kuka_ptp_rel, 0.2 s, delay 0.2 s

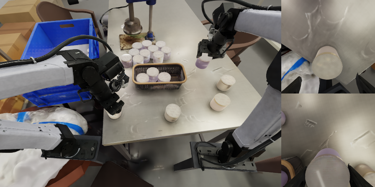R joints 4 108 89 -49 4 10, 441 -278 129, 38 -4 -93, -11 -99 -1, 66. L joints -42 74 51 -60 0 -2, 168 153 98, 10 -8 -99, -64 -77 0, 91. Camera -80 -1 562, 55 6 -83, 6 -100 -3

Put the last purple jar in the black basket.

R: PTP_REL {A1 3.50, A2 1.13, A3 2.29, A4 -2.79, A5 2.37, A6 7.39}
R: GRIP(56.1)
L: GRIP(91.8)
